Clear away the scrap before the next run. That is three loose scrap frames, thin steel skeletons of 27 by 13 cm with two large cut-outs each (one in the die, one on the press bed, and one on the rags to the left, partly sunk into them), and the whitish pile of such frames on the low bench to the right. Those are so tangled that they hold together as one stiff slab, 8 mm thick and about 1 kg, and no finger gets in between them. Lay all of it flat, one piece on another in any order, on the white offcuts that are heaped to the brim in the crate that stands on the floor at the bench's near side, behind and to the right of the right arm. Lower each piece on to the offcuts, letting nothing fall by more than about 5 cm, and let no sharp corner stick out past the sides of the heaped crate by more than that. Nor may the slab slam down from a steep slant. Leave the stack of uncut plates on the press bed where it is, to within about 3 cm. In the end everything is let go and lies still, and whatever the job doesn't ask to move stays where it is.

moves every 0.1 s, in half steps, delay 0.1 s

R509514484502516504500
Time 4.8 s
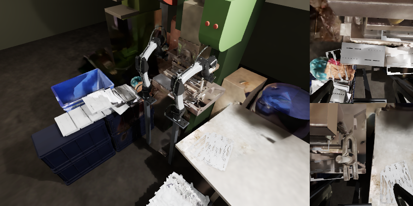C546 R612714525536587533569499428093 L524715613533588533571500430093

R519530465502530510500
R532558445503554517500
R542572432503572520500
R550588429508586521500
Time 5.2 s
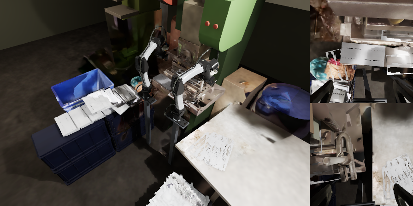C546 R615721520534590528558503418093 L524715613533588533571500430093

R557596427509596520500
R562608432509604520500
R567618437509608520500
R572630444509610520500
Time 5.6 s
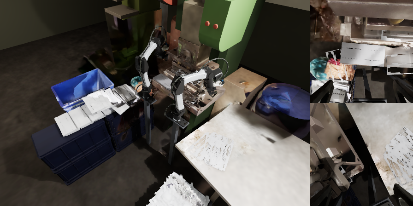C546 R622738509531594514514510402093 L524715613533588533571500430093

R572636444508612518500
R570638445508612515500
R568640448506612511500
R565642448505614510500
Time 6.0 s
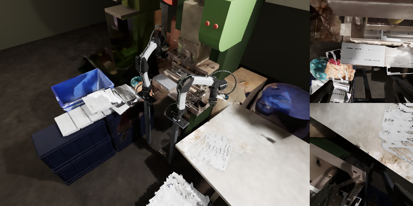C546 R631761501521598502461510408093 L524715613533588533571500430093

R562644446505614510500
R559646446505616510500
R553648443503616508500
R549648445503614508500
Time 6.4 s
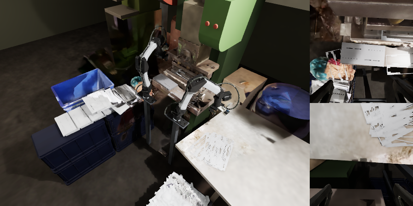C546 R640786494511599495419506442093 L524715613533588533571500430093

R553642446503614506500
R552632450500604503500
R545628455500596503500
R529614467500578503500
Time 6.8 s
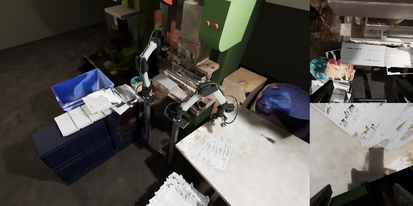C546 R647810486501600493400501490093 L524715613533588533571500430093

R518604473500566503500
R506578481500544503500
R500558489500528503500
R496532493500516503500
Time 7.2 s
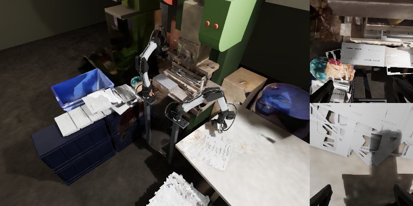C546 R651826483499600493402501519093 L524715613533588533571500430093

R494516495502510504500
R491510495500508506500
R486510495502506507500
R483510495500506508500
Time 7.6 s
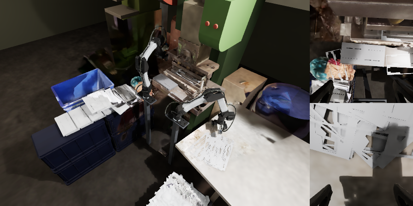C546 R652828482502600494403503522093 L524715613533588533571500430093

R480510495500504508500
R480510495499504510500
R481508496500502508500
R486504498499502507500
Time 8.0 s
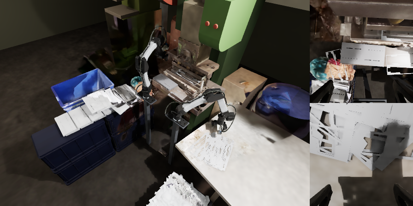C546 R651829482500600494403502524093 L524715613533588533571500430093

R493500499
hold
hold
hold
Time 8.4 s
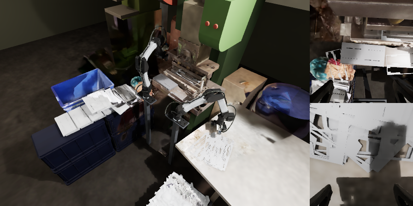C546 R650829482498600494403499525093 L524715613533588533571500430093

hold
R500506500
R500510500
R500514500
R503516500
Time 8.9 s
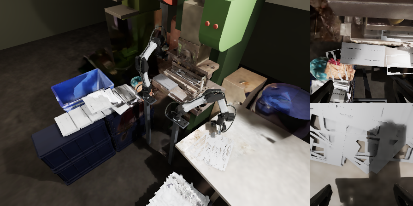C546 R649830482496600494403498525093 L524715613533588533571500430093

R508516500
R511516500
R513516501
R513516501500500494500
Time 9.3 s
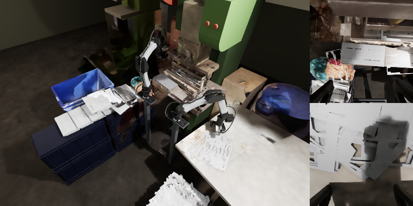C546 R648833482495600494403497525093 L524715613533588533571500430093

R511520500500498494500
R500500500500500500500
hold
hold
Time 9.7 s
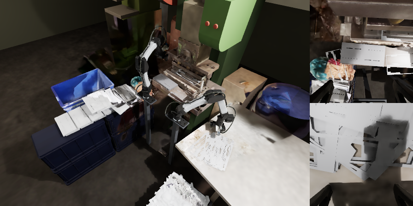C546 R648833482495600494403496525093 L524715613533588533571500430093

hold
R497502494
R497502489
R492504479500500497500
R488504469
R482502458500498494500
R477500448
R467496439494498497500
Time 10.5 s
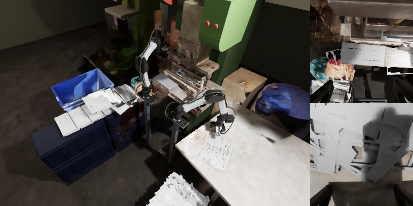C546 R648833481497600497403498524093 L524715613533588533571500430093

R460494438493496499500
R447488425490492502500
R435488420490486502500
R429492415489486506500
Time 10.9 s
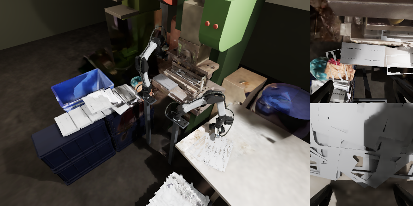C546 R645833476501600499402501522093 L524715613533588533571500430093

R432494420487482505500
R433492426489478503500
R433488426487474502500
R432482420487470502500
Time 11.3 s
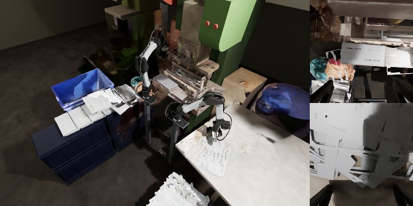C546 R636833467500600500401501516093 L524715613533588533571500430093

R435482417487468502500
R441486414486466500500
R448488413486466498500
R455488411486464498500
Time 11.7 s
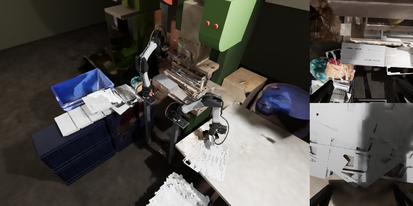C546 R626833458499600501400499505093 L524715613533588533571500430093

R457486408484464496500
R464488403483464495500
R463488399481462494500
R468488396481462494500
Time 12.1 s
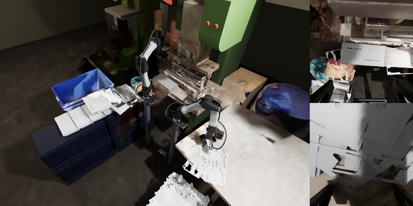C546 R618833449500600503400500493093 L524715613533588533571500430093

R470482395480460495500
R477484390480460495500
R482484390481460494500
R489488389480462492500
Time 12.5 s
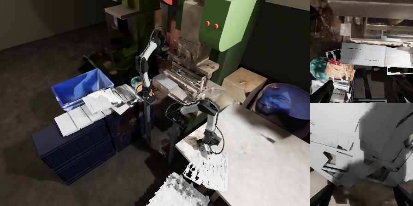C546 R610833438499600504402500480093 L524715613533588533571500430093

R493492384480462492500
R496496384480462492500
R499496384483460492500
R502498381481460491500
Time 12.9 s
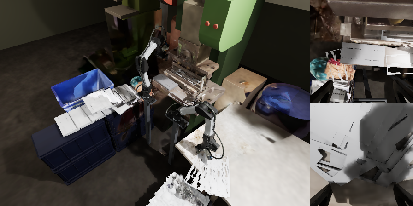C546 R605833426500600504405501468093 L524715613533588533571500430093

R506496380481460491500
R511496403481470491500
R511494406478470491500
R513492410480472489500
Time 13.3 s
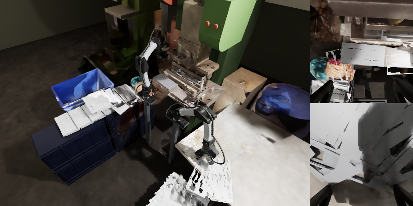C546 R603833416500600505410503456093 L524715613533588533571500430093

R514492412480474489500
R518492410480478489500
R521494413478480488500
R523494420480482489500
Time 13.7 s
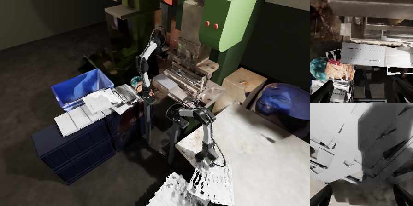C546 R601833410500600506414503449093 L524715613533588533571500430093

R523496426478484488500
R523496431478486488500
R525494433478488488500
R526496428478488488500
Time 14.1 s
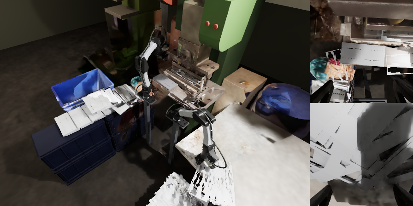C546 R601833407500600507417504445093 L524715613533588533571500430093

R526494426478488488500
R526496426477488487500
R527496430475490485500
R529496434475492485500
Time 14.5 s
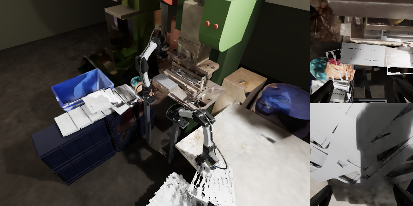C546 R600833406499600508418504443093 L524715613533588533571500430093

R529496437475494485500
R529494437475494485500
R500500500500500500500
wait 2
R503500494
R503500494
R503500494
R503500494
R503500494
R503500494
R503500494
R503500494
R503500494
R501500496
R501500496
R501500496
R501500496
hold
R497486503
R492470509
R482454508498510490500
R473436502497518480500
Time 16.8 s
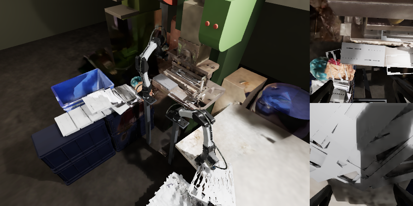C546 R600833406499600508418504443093 L524715613533588533571500430093

R466426487496532463500
R469426471494542448500
R472444460491554431500
R472460457490560420500
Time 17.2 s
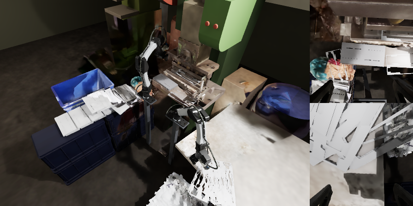C546 R590826403514599504410515458093 L524715613533588533571500430093

R477478451487564411500
R484482441483564404500
R491490434479560403462
R491502437480556402462
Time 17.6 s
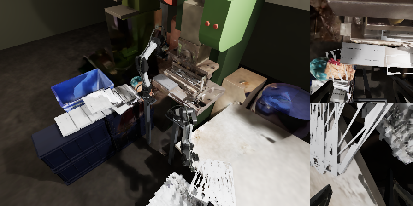C546 R579826396548587486412547491085 L524715613533588533571500430093

R495504441481548403479
R497496436479544406500
R502484428477536410500
R503474421476530417500
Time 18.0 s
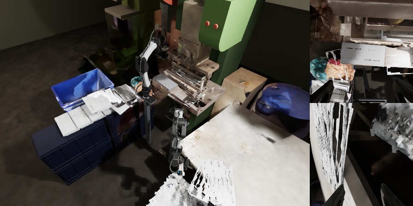C546 R574835389570561463439578513056 L524715613533588533571500430093

R509462423476520426500
R512458435478512433500
R516456454483504443500
R516458468487500452500
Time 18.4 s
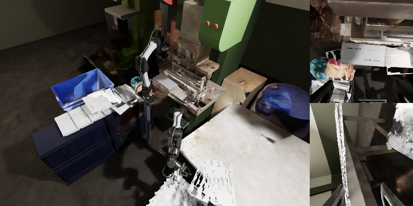C546 R573838378578532446471595514056 L524715613533588533571500430093

R515456487492496468500
R513460495494494480500
R511466502494492489500
R511476505496492493500
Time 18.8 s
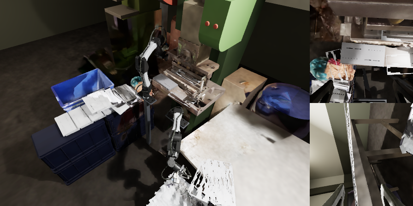C546 R573836374580519443485598512056 L524715613533588533571500430093

R510480507496492496500
R512484508496492496500
R509488508497494497500
R507490507
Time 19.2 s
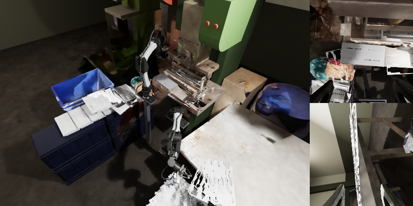C546 R574834374582516445487599510056 L524715613533588533571500430093

R504494504
R504496501
R501496496
R501496496
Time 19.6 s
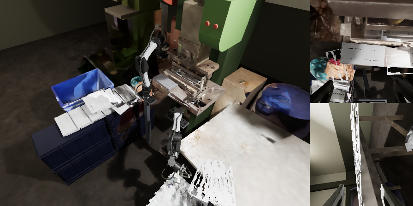C546 R574833375582516446488599510056 L524715613533588533571500430093

R498496496
R498496496
R498496496
R498496496
R498496496
R498496496
R500498497
R498498496
R498498496
R498498496
R500498497
R500498497
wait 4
R511500500500498500500
R521500501500494500500
R538500503500490500492
R554500504500486500492
R562500507500484500490
R558500505500484500494
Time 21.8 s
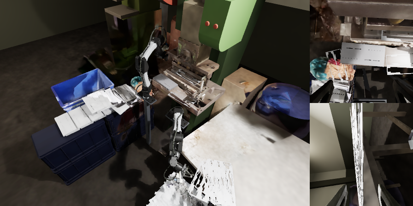C546 R580833376585516450487599509047 L524715613533588533571500430093

R541500503500490500500
R534500502500492500494
R530500500500492500494
R530502500500492500500
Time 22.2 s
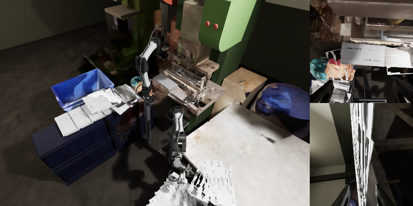C546 R587833377588516456487599508039 L524715613533588533571500430093

R528502502501494501500
R520502502
R517502502501496501500
R517502502500496500500
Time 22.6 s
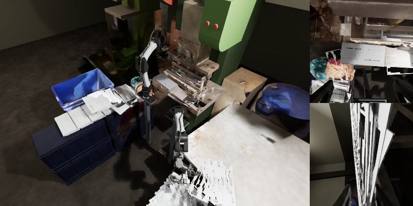C546 R591833377590516459486599507037 L524715613533588533571500430093

R520502505500494500500
R521502506
R516502504
R510502501
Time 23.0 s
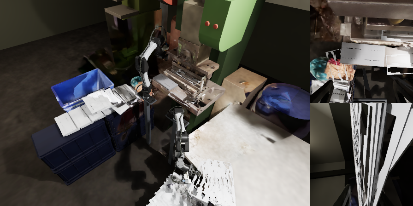C546 R593833378590516460486599507037 L524715613533588533571500430093

R507502501
R507502501
R507502501
R507502501
R507502501
R507502501
R506502503
R504502504
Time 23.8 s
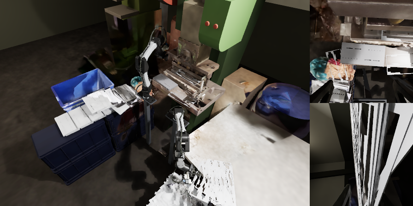C546 R593833378590516460486599507037 L524715613533588533571500430093

R503502506
R503502506
R503502506
R502502504
R502502504
R502502504
R502502504
R502502504
R502502504
R502502504
R502502504
R502502504
R502502504
R502502504
R502502504
R502502504501498499463
R502502504501498499463
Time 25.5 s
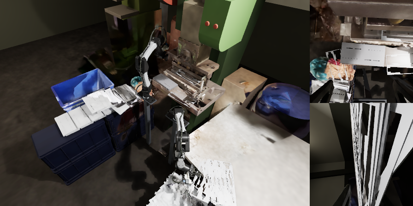C546 R593833377590516460486599507027 L524715613533588533571500430093

R502502504501498499484
R499506507503500500490
R500508508503500503490
R499508507503500503490
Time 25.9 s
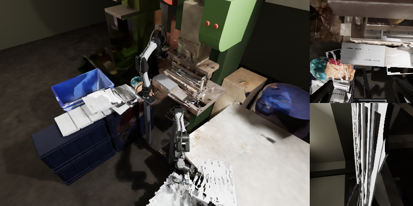C546 R594832377591514461487599506011 L524715613533588533571500430093

R499508507
R499508507
R499508507
R499506504
R499506504
R499506504
R500506503
R499506501
R499504501
R499504501
R501494499
